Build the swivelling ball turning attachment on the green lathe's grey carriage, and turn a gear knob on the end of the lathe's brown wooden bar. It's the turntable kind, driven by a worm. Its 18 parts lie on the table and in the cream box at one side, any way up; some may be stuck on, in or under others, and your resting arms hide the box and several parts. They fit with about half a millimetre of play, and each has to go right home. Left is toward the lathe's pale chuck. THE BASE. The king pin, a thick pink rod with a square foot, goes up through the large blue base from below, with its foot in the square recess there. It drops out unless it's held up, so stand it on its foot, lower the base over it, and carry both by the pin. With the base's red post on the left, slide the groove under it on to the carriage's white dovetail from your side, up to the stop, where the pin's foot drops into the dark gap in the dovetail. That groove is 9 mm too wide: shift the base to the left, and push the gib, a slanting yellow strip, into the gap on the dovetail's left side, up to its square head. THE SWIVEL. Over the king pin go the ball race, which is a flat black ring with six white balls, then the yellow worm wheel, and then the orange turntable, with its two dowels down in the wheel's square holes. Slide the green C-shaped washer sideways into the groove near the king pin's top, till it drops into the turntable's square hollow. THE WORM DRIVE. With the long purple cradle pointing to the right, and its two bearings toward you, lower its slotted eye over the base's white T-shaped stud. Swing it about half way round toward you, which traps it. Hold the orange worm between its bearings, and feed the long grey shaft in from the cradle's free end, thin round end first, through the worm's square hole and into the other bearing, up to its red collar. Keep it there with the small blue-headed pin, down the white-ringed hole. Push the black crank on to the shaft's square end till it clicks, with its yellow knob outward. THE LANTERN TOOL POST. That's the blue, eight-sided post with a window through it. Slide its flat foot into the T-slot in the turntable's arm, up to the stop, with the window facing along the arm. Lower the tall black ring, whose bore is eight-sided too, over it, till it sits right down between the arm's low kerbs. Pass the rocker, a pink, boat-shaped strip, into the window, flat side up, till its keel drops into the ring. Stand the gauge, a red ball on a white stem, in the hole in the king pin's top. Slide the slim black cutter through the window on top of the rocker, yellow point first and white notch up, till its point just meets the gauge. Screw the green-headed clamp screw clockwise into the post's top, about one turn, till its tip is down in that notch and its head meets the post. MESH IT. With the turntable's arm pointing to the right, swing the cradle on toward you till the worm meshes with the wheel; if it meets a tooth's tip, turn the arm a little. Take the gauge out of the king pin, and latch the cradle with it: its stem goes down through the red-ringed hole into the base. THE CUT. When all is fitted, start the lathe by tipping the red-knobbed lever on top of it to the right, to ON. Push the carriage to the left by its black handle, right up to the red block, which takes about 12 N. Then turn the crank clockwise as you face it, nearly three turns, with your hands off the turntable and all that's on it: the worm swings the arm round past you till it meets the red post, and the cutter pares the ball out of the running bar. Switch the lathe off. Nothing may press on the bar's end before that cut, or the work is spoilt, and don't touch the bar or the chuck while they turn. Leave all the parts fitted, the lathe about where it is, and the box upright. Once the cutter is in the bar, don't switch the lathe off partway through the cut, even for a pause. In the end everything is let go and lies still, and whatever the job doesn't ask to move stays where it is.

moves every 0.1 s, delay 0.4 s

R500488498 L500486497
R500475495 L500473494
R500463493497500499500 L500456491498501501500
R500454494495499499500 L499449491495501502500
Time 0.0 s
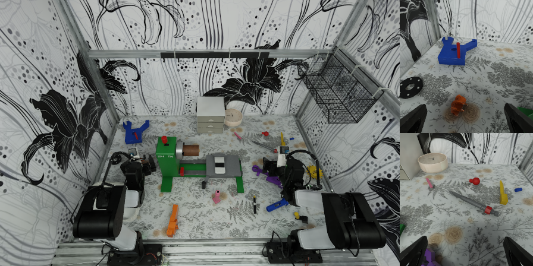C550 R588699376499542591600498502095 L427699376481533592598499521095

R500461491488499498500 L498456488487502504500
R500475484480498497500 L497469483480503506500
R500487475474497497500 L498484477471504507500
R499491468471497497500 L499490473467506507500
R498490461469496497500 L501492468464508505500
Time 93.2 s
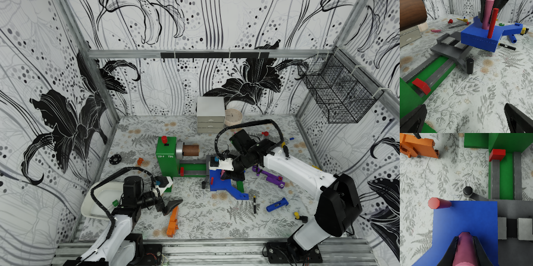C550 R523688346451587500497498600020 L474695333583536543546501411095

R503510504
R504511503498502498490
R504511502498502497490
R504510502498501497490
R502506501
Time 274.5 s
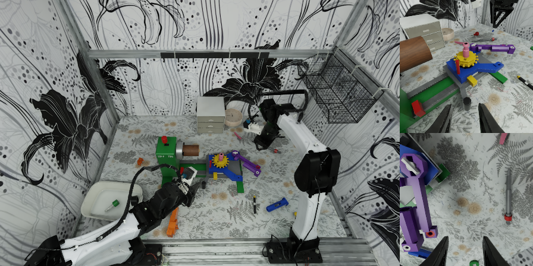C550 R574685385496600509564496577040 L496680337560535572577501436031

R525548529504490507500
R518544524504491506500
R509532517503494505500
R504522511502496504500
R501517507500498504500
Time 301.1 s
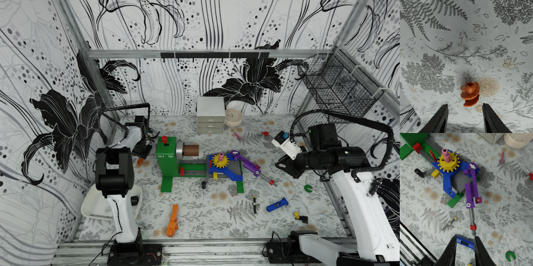C550 R572655342463583542574499567024 L423708384478597512592525470041

hold
hold
L500499502
L500499502
L500499502
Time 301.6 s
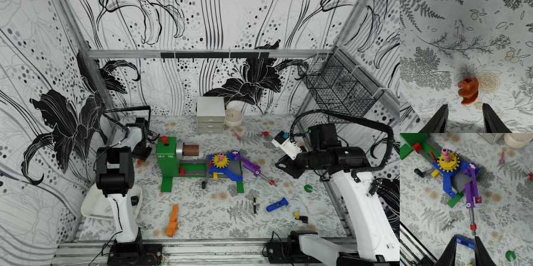C550 R572655342464583542574499567024 L423709381477597508592524468041

L500499502
L500499502
hold
L500499502
L500499502
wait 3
L500507501
L499513501
L499518500
L499521498
L499517497
L498514497
L498512498
L497514497
L497515496
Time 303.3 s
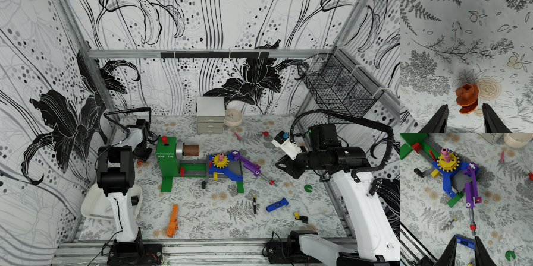C550 R572656342464583542574499567024 L423713382477597508592525468041

L496516495
L497512495
L498509496
L499507496
L499506495
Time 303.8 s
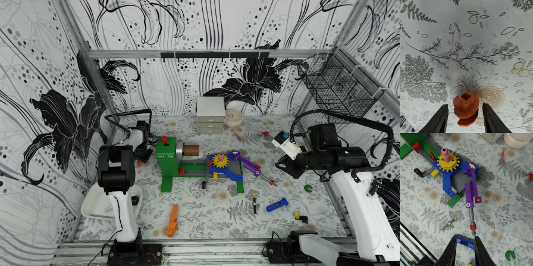C550 R572656342464583542574499567024 L422716383477597509592525468041

L499506495
L499506494
L499505495
L499503497
hold
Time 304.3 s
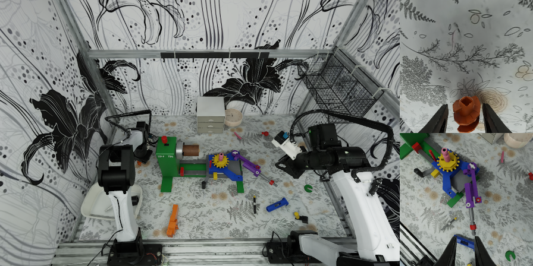C550 R572656342464583542574499567024 L422717383477597509592525468041

hold
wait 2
L501500499500500501476
L501500499500500501476
L501500499500500500486
L500500499500500500486
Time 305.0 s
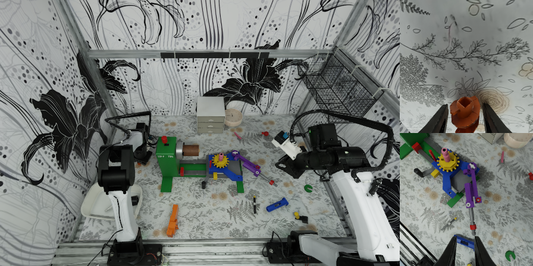C550 R572656342464583542574499567024 L421719382477597508592525468041

L500500499500500500486
L501495500
L501490500
L500475500
L500460501
L500461502
L500466505503500501490
L500475502503500501490
L500478503503500501490
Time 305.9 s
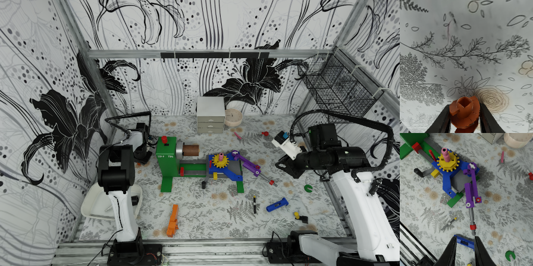C550 R572656342464583542574499567024 L421718381477597506592524468032

L499478505505500500490
L499478506505500500490
L500480507505500500490
L500485506504500500490
L500494503
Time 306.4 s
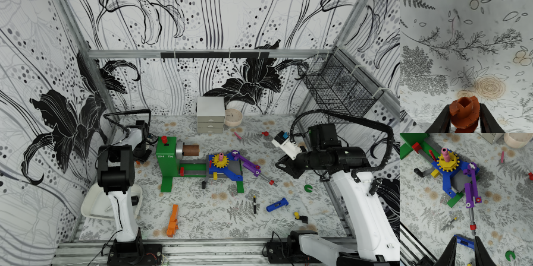C550 R572656342464583542574499567024 L421714381477597504592523468032

hold
L500503499
L500503499
L500503500
L500503500
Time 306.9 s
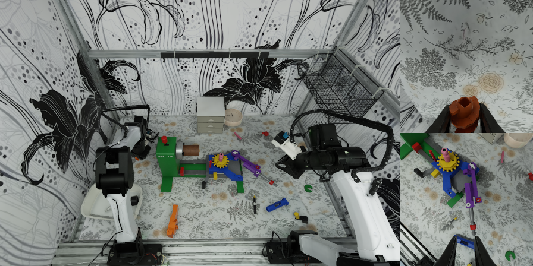C550 R572656342464583542574499567024 L421708383476597509592525469032

L500503500
L500503500
L500502500
L500502500
L500502500
L500502500
L500502500
L500502500
L500502500
L500502500
L500502500
R506514501494498501500 L500484506505500501490
R511528503487495503500 L500466512511500501490
R518548502478492510500 L499439518519500501490
R520559498472489518500 L499413522526500502490
R518561493474489529516 L501395521531501502490
R514557491478490538516 L503391516532501501490
R507547490487494541509 L513398507530503500490
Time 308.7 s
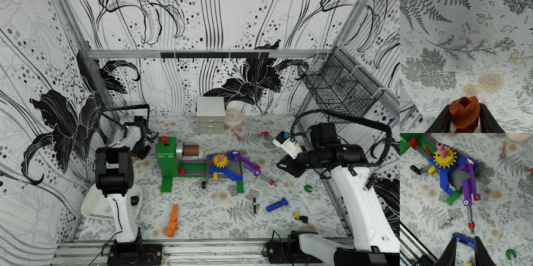C550 R576660344463586536575504567024 L421707383476597510592526469032

R502536492494499540500 L523405502528506498490
R498522493500502535500 L541415498526511495490
R497512496503504530500 L557419496526516492490
R495501498503503521500 L573430493523521489490
R492493498502502514500 L581438491521523487490
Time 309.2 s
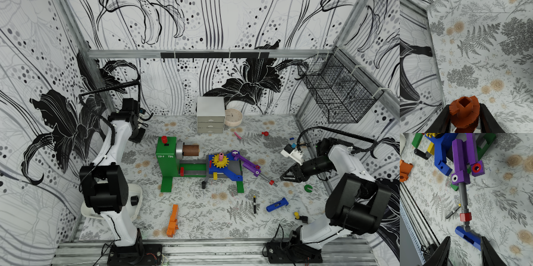C550 R588689344434575505562552558039 L422672389475586544591537480032

R491488498501501509500 L587449489518525485490
R492488497499501507500 L591457485516527484490
R493490496498501507500 L591465479513528483490
R493490495497501506500 L591472474510529482490
R494491495497501506500 L589480468506529482490
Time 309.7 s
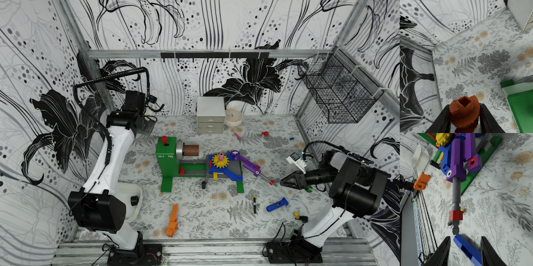C550 R589697344417556508550565558039 L444649385494575566588535469032

R495494495497501504500 L588485464504529482490
R497496496498500503500 L586489457502530483490
R499498498 L584490452502530482490
L580493448501530482490
L578497445501530482490
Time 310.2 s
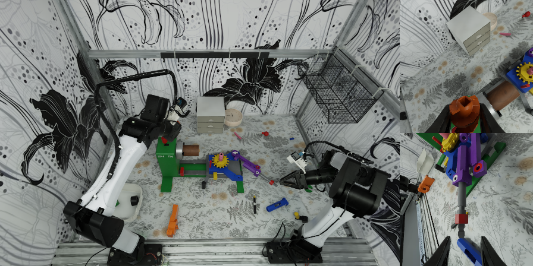C550 R588695343415552509547567558039 L478642376530568567576525440032

R501501501 L572508445500529482490
R501501501 L567517445500528482490
R501501501 L552533455500523483490
R501501501 L541541465501518483490
R501501501 L524545478503512484490
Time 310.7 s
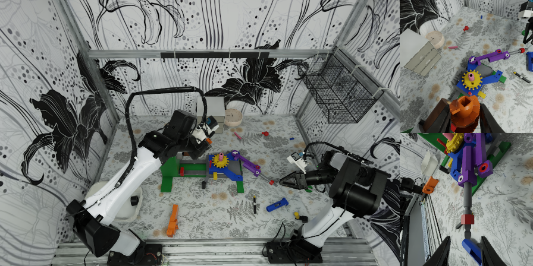C550 R587694342414550508545569557039 L508648356561565545551511415032

R501501501 L514543486505507485490
R501501501 L509529490507505485490
R501501501 L507517491508504485490
R501501501 L511495495508504485490
R501501501 L513481498508504486490
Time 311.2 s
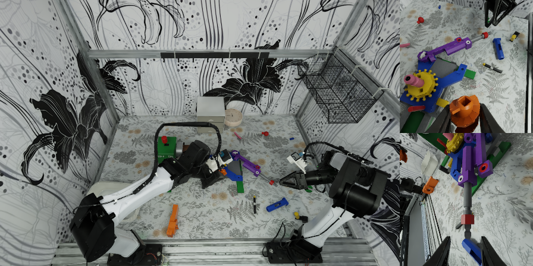C550 R587694342414550508545569557039 L520676340572565523531499405032

L515473500507504487490
R501501501 L513475498506504489490
L510480496504503491490
L508482495504503492490
L506485495503503494490
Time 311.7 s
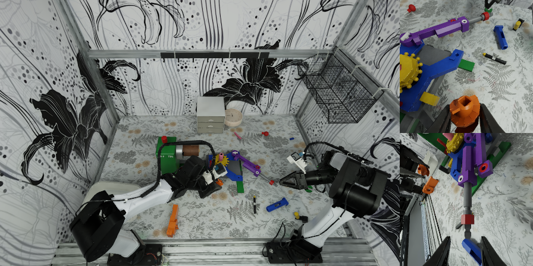C550 R587694342414550508545569557039 L518690338576561524531499405032

L504491497502502496490
L502497499
hold
L500502499
L499502500
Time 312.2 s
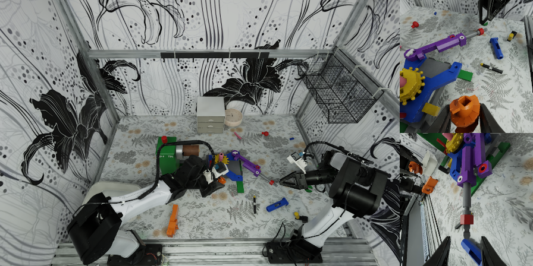C550 R587694343414550508545568557039 L521684338581554524528501404032

L499502500
L499502500
L499502500
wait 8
R494504501
R488508502499500501500
R484510501
R482510500500500503500
R485506501501501503500
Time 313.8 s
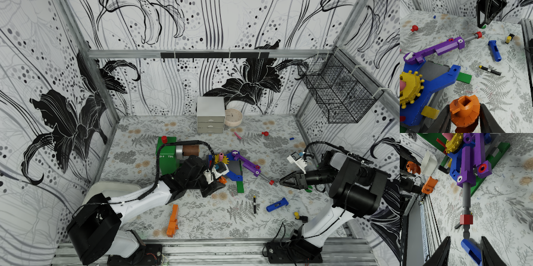C550 R587694343414550508546568557039 L521684337582552524527501404032

R487504503502501503500
R487502503502501502500
R485502503
R485501502
R486500502502501502500
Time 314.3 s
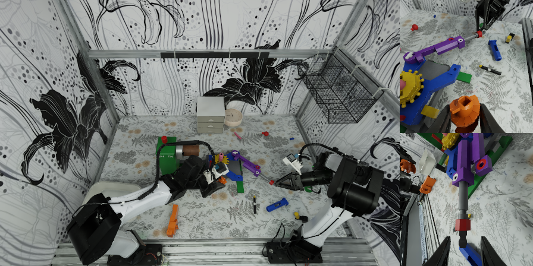C550 R584698343414551507546569556039 L521684337581553524528501404032

R489498502502501502500
R491496501503501502500
R493495501503501502500
R493495500503501502500
R493494500503500502500
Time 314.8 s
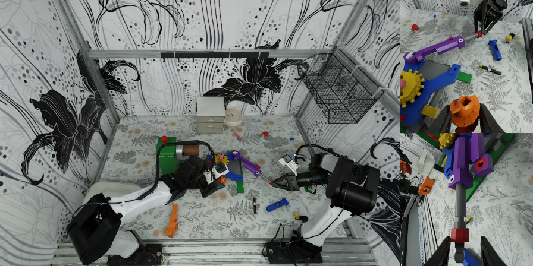C550 R581700343414551507546570555039 L521684337581553524528501404032

R493494500503500502500
R494494500503500501500
R497496500
R499498500
hold
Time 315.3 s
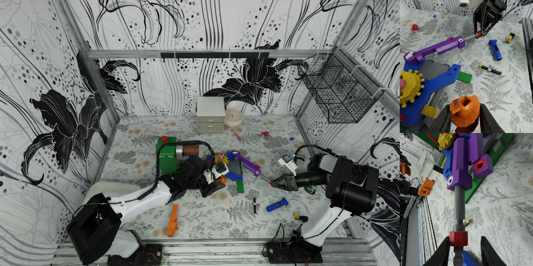C550 R580701344414550508546570555039 L521684337581553524528501404032

hold
hold
R500501500499500500469
R500501500499500500469
R500501500499500500484
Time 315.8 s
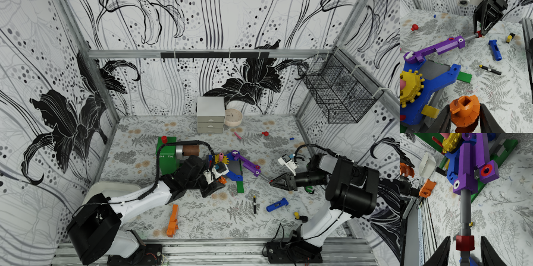C550 R579699344413549509545569557039 L521684337581553524528501404032

R500501500499500500489
R500501500500500500489
R500501500500500500489
hold
hold
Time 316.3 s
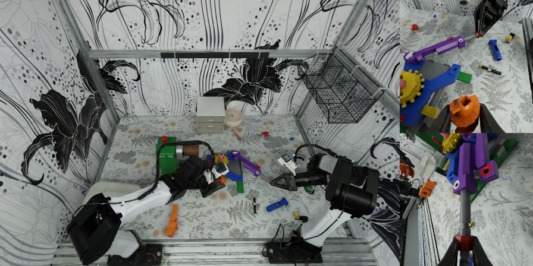C550 R579699344413549509545569557020 L521684337581553524528501404032

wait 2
R498500498503501497490
R497500497507503493490
R496500496510504489490
R496500497512504486490
R497500499512504486490
R497500500512504486490
R497500500512504486490
R498500500513504486490
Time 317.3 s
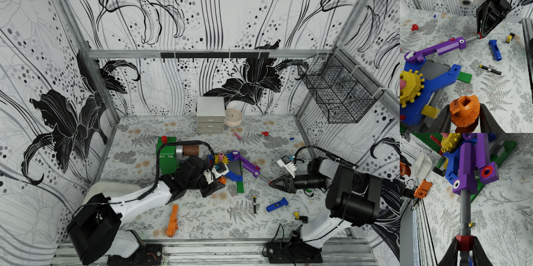C550 R577699342415552514549565558020 L521684337581553524528501404032

R498500501513504486490
R497500501513504486490
R497500501512504486490
R497500501512505486490
R497500501512505486490
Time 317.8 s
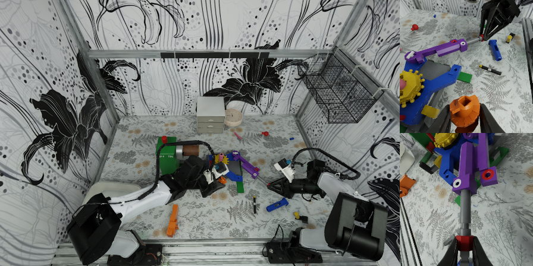C550 R575699340427562528563545564020 L521684337581553524528501404032

R497499501513505486490
R499500502509503490490
R501500503505502494490
R502500504502501497490
R502500504502500497490
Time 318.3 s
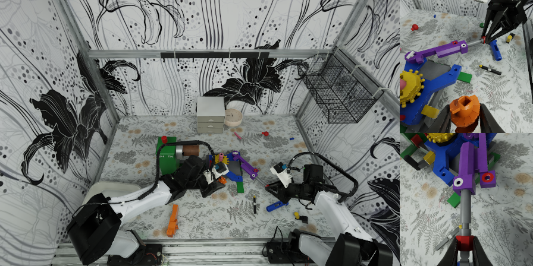C550 R572699338440568542572524565020 L521684337581553524528501404032

R503500504503500497490
R503500504503500497490
R503499504503500497490
R503499504502500497490
R502499503502500498490
